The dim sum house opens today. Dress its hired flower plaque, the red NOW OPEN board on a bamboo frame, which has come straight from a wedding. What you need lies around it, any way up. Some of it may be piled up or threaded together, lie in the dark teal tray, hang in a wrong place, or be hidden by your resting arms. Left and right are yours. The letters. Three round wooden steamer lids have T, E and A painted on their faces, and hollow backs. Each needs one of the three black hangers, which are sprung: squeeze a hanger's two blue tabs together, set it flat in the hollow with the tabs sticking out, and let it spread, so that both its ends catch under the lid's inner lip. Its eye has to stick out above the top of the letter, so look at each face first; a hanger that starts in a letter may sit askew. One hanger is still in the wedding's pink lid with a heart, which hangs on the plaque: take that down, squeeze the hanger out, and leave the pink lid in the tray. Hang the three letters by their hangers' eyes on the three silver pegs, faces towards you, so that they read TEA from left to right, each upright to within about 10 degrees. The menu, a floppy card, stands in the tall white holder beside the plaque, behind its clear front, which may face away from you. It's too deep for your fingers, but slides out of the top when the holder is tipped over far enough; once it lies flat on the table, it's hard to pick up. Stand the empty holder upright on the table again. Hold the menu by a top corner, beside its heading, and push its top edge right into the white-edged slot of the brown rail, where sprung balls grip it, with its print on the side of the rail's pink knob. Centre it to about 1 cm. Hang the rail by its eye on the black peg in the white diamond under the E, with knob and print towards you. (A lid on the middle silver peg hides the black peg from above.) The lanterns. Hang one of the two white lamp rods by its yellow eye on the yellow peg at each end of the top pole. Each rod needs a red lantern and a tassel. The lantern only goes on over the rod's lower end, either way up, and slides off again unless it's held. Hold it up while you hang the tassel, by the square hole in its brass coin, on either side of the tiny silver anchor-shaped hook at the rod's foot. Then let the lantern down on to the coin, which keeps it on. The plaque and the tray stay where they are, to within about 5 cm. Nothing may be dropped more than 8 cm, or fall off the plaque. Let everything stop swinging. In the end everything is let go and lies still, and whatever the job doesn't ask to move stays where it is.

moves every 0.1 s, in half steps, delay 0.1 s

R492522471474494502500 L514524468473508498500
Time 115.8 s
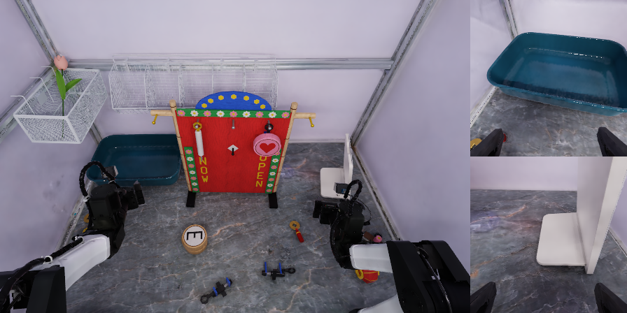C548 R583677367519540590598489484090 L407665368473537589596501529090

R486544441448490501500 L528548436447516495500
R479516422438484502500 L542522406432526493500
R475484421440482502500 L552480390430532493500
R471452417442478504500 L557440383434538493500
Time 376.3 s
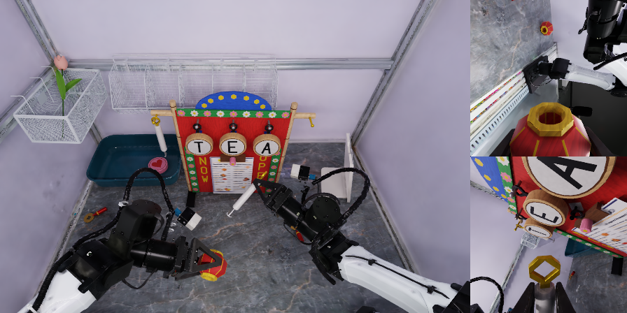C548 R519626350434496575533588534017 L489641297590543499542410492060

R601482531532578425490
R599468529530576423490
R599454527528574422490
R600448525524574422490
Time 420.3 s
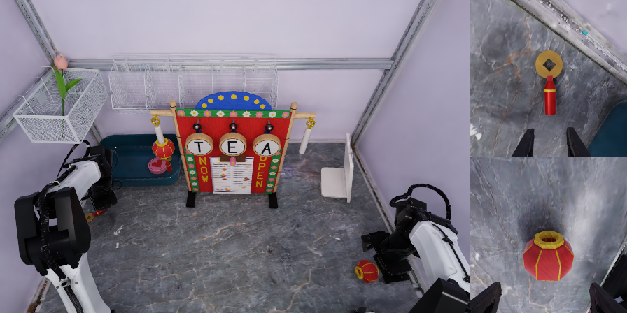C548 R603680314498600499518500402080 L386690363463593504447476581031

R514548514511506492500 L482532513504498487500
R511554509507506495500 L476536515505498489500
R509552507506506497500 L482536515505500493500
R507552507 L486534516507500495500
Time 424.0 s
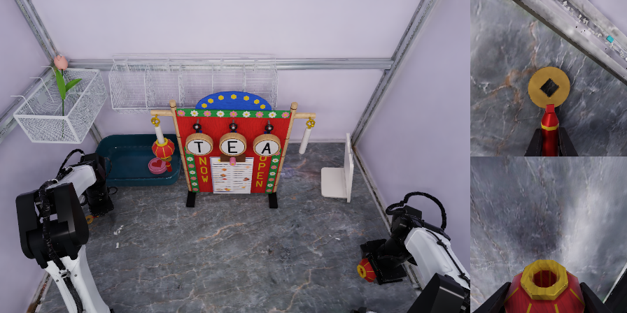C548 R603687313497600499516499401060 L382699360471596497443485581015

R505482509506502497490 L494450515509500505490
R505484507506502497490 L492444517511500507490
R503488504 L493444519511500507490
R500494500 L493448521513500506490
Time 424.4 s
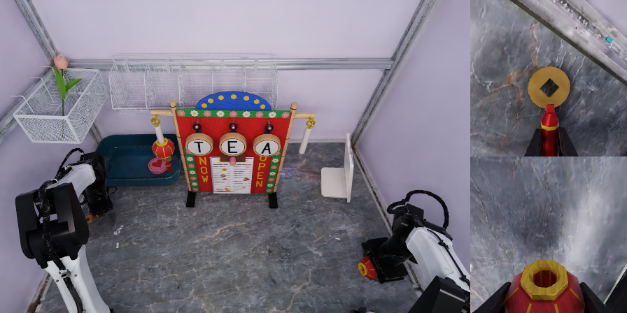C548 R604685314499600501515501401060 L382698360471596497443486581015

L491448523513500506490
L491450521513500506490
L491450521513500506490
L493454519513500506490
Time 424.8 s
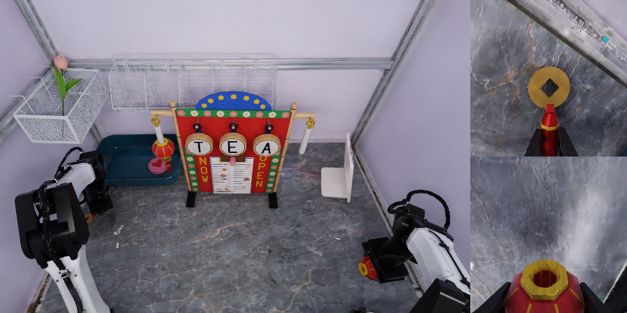C548 R604684313499600501515501401060 L382697361471596498443485581015

L494454517513500506490
L492454517513500506490
L492454517513500506490
L494458517511500507490
L494466515509500505490
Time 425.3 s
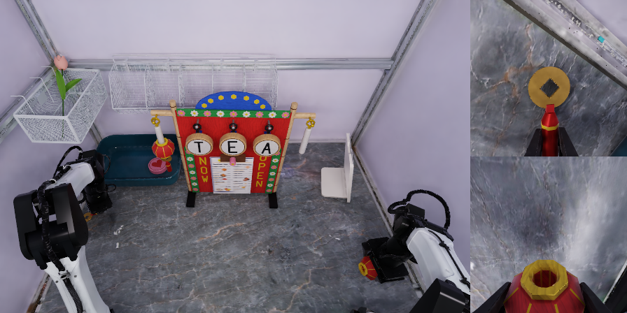C548 R604684313499600501515501401060 L382695362471596500444483581015

L495480511504500503490
L498494502
L501504496
L501504496
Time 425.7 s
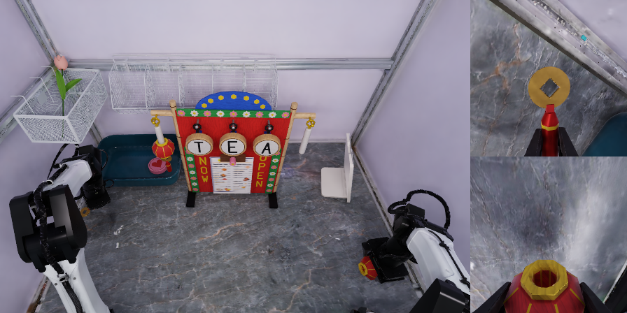C548 R604684313499600501515501401060 L381691364469595504444479580015

L499504496
L499504496
L500504498
L502504500
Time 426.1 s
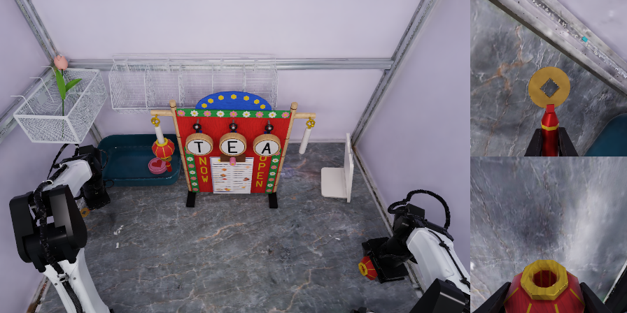C548 R604684313499600501515501401060 L381691363469595503444479580016

L502504500
L500504500
L500504500
R493496523514492500490 L508496513509508507490
R484490547527486502490 L518488528518518514490
R468476575548470500490 L552478529525538523490
R450466594564456497490 L585460531532556530490
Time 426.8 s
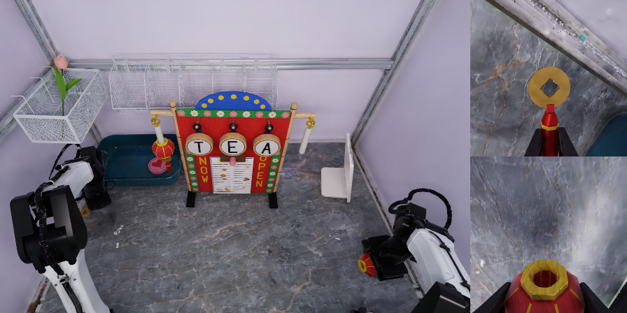C548 R603682318499599511517511402060 L383692364465593508450475583016

R437460601572444494490 L613446527535570536490
R431458604576438492490 L623440528538576539490
R431456604575434488490 L625440528538576543490
R432452606578432483490 L628444523536576546490
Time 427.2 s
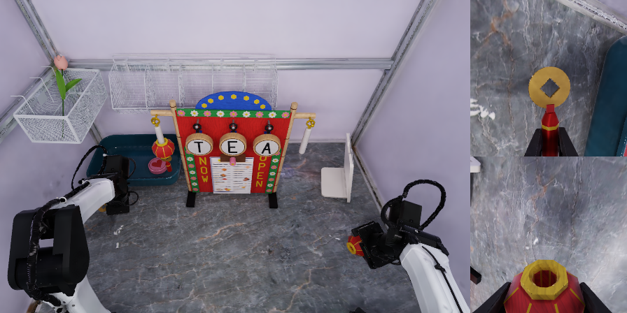C548 R593675331495589545543542420060 L405686363459585534490459590016

R432446606582430481490 L630446519537574548490
R432438606586430476490 L632442519541570547490
R429430604589430474490 L633438516545566546490
R427422603593428469490 L634434518547562546490
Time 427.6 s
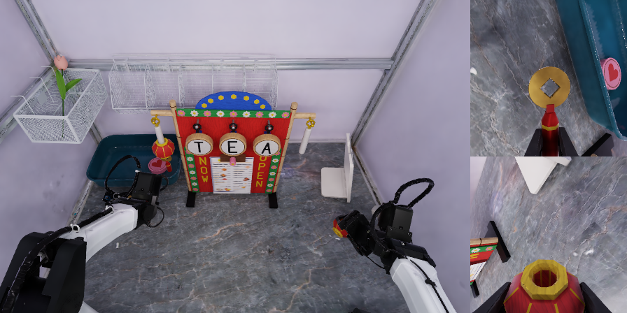C548 R584670342484573566564559450060 L425682361462572558531451581016

R426418597594430467490 L635430516550558544490
R425418591596430465490 L637426514552554541490
R422424581596432463490 L639424510555550537490
R421422575598432463490 L640420507557546535490
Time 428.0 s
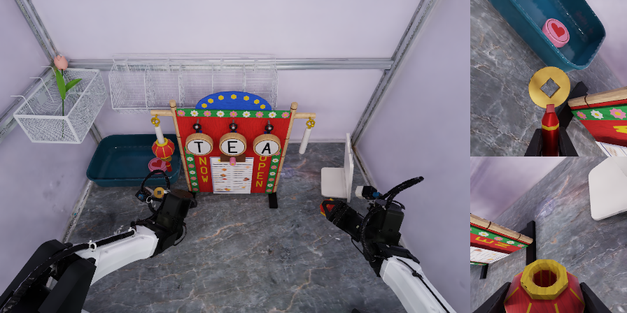C548 R573663355466546582581559501060 L451676361476549584570449550016

R420424567598434461490 L640426503557542533490
R421426559598436461490 L639436499555538531490
R421430555598438461490 L636444494553536531490
R423428555598438463490 L634442492552534529490
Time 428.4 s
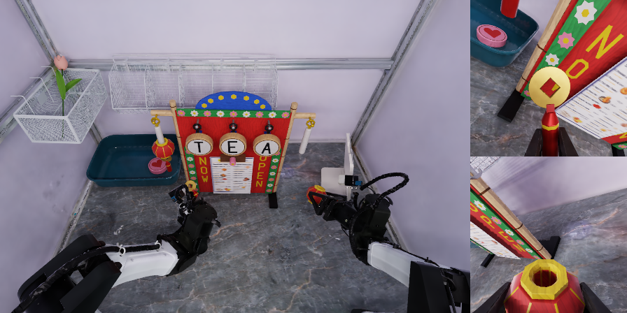C548 R563662364446525581581541541060 L475669360492526596588455519016

R429432558592444465490 L634440490552532527490
R435444553586450466490 L638432491554532525490
R443452544565462473490 L644428493556530523490
R451460537546474480490 L644432489556528523490
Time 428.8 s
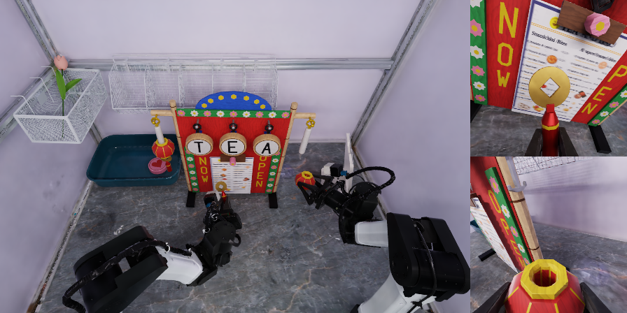C548 R555658375430508571572513568060 L498666359508506599596471494016

R461456523530484486490 L644440487554524523490
R468458516521490491490 L641448485549524522490
R476476505513494494490 L637454483545520520490
R482486498511494494490 L633462484541520521490
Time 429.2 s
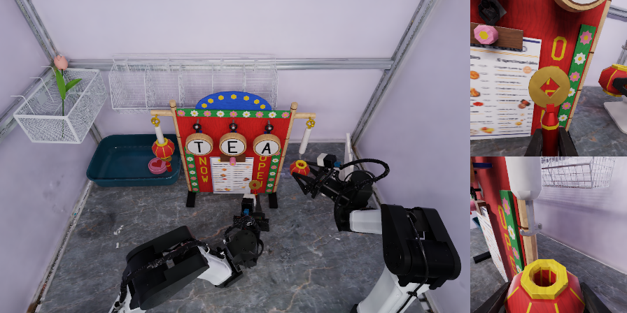C548 R552652379427504568568502573060 L521660358519488597597486480016

R485490494510496497490 L605474500533518520490
R487488496510496497490 L577486518526516517490
R487488496510496497490 L539492531517510510490
R487488496510496497490 L516494540512506502490
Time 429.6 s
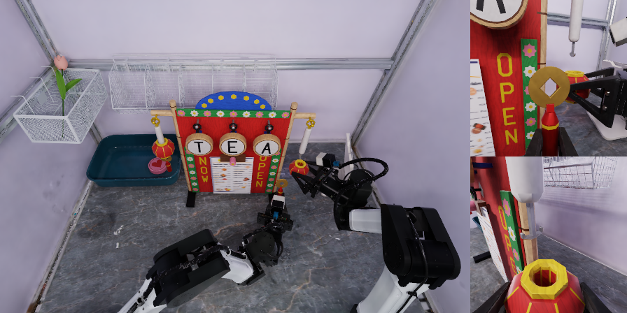C548 R551652379427504568568502573060 L535657359525479594596496474015

R487488496510496497490 L502502530508504501490
R489488495510496497490 L504506516506506501490
R494488497508498499490 L510510501506508503490
R498488498508498499490 L514512496506510503490
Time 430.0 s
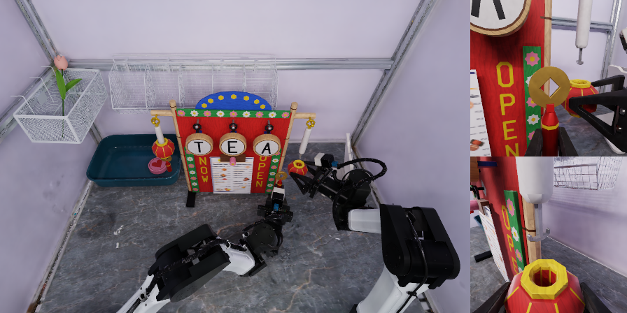C548 R550651379426504567567499574060 L534655364523477595597497476016

R498490498 L513510494506510501490
R500494498 L513510494506510501490
L510506497506508499490
L506498497506506497490
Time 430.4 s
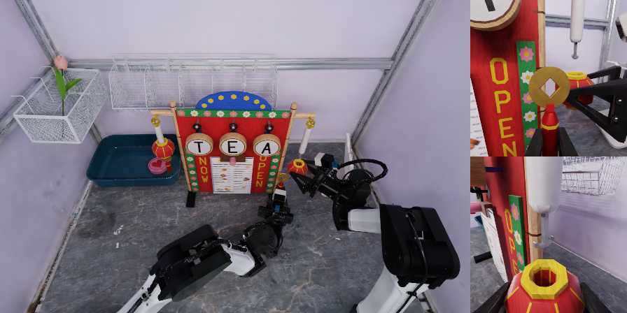C548 R550650378425502567566497575060 L536658364527477594596499472016

L500490498503502496490
L498488500
L496492501
L496494503
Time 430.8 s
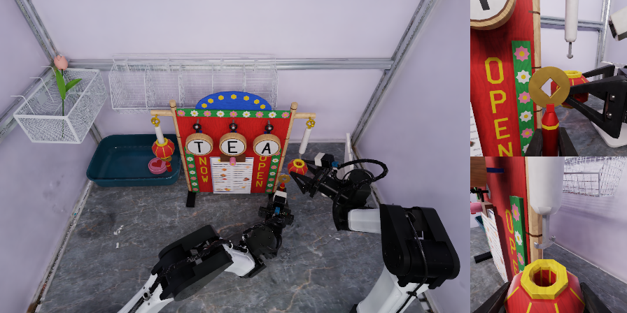C548 R550650378425502566566497575060 L536657363528475593596498471016

L498498502
L498498502
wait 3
R498496502498502502490
R496492503499502506490
R496490503497502506490
R496488503497500504490
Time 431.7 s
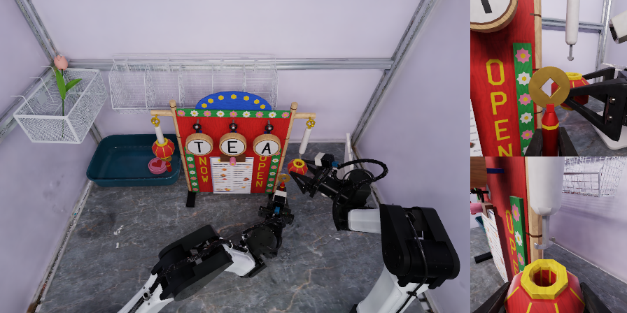C548 R550650378425501566566498575060 L536657364527475593596498471016

R496486503
R498482502
R498482502
R498484500
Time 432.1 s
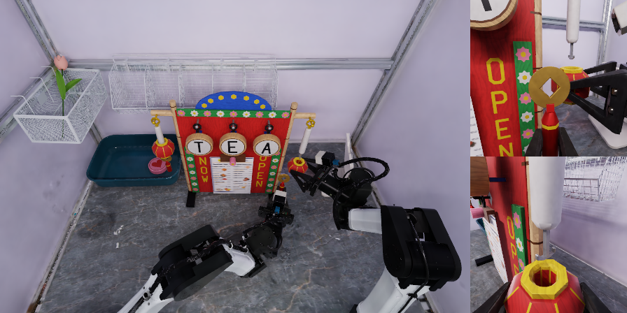C548 R549647378425500566566497575060 L536657364527475593596498472016

R498492502
hold
hold
R498502502
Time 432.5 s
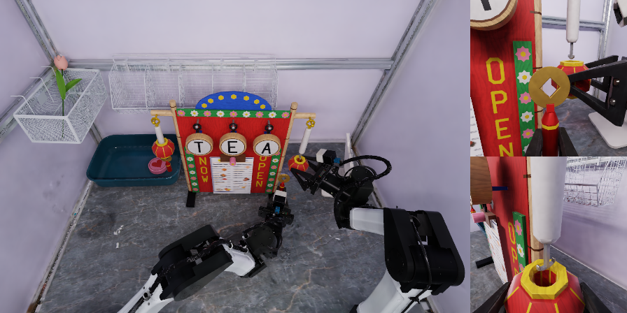C548 R549646378425500566566497575060 L536657364527475593596498472016

hold
hold
hold
hold
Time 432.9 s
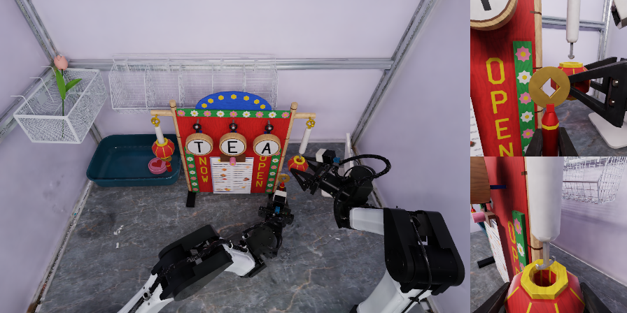C548 R549646378425501566566499575060 L536657364527475593596498472016

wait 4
R500498502
R500496502
R500492502
R500490502
